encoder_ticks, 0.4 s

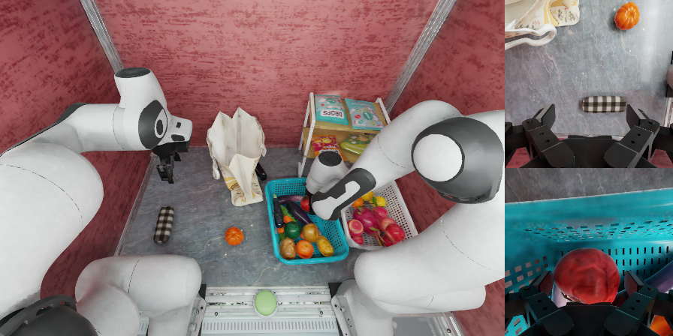R joints -6 6 19 -161 -27 170 84, 370 -194 44, 10 -3 -99, -100 0 -10, 85. L joints 1 -41 0 -152 0 111 45, 333 309 318, 1 -1 -100, -100 -2 -1, 85. Camera -115 71 870, 64 -2 -77, -1 -100 1
1978,2112,2260,220,1740,3979,3006,85,2054,1577,2050,320,2044,3314,2559,85

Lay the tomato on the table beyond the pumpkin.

1982,2117,2254,221,1728,3982,3016,81,2054,1577,2050,320,2044,3314,2559,85
